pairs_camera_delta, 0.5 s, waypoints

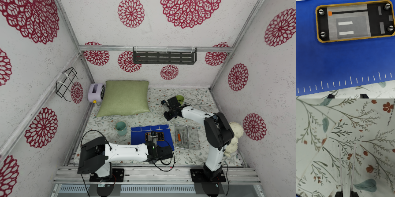R 143 134 961, -29 27 92, 81 -45 39, 11. L 26 320 770, 3 19 98, 100 5 -4, 28. Camera 868, 2 -66 -75

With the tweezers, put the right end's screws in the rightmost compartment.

R: position x=-15 y=+64 z=-130 rotation rx=+0.1 ry=+1.3 rz=+2.3 grip=-1 | L: position x=+0 y=+0 z=+0 rotation rx=+0.0 ry=+0.1 rz=-0.1 grip=+1
